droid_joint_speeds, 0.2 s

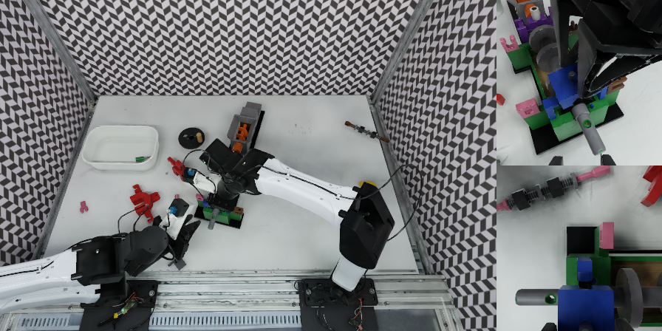R joints 54 98 83 -50 -7 -21, 222 39 145, 12 40 -91, 97 -25 2, 33. L joints -74 37 26 -24 -31 -18, 149 95 162, 67 -56 -49, -64 -77 0, 22. Camera -119 -39 880, 52 -1 -85, -1 -100 1

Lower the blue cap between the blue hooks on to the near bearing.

[0.03, 0.00, -0.06, 0.06, 0.01, 0.01, 1.00, 0.00, 0.00, 0.00, 0.00, 0.00, 0.00, 0.79]
